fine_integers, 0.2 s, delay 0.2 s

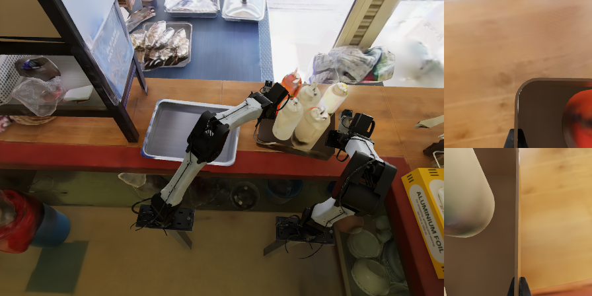R 362 -376 79, 59 -4 -81, -13 -99 -4, 2. L 476 -86 80, 59 -6 -80, -12 -99 -1, 3. Camera -192 44 947, 47 3 -88, 9 -100 1
36208,-37628,7880,-29796,2152,-9709,250,47589,-8561,8023,29536,-1920,9741,267

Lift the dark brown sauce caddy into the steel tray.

37629,-38111,8835,-29596,2033,-10865,0,48242,-9135,8396,29178,-1780,10069,0
